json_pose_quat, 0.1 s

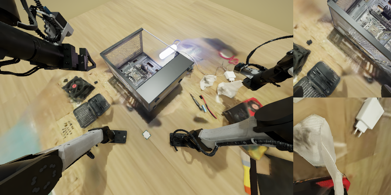R 324 -555 136, 26 -35 -90, 55 -71 44, 8. L 273 266 316, 47 -2 -88, -3 -100 1, 94. Camera 57 2 561, 35 3 -94, 5 -100 -2
{"right": {"position": [0.324, -0.555, 0.136], "rotation": [0.214, 0.921, 0.317, 0.070], "gripper": 0.008}, "left": {"position": [0.273, 0.266, 0.316], "rotation": [0.008, 0.970, -0.013, 0.241], "gripper": 0.094}}

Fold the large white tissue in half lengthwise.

{"right": {"position": [0.324, -0.555, 0.133], "rotation": [0.211, 0.922, 0.317, 0.068], "gripper": 0.003}}
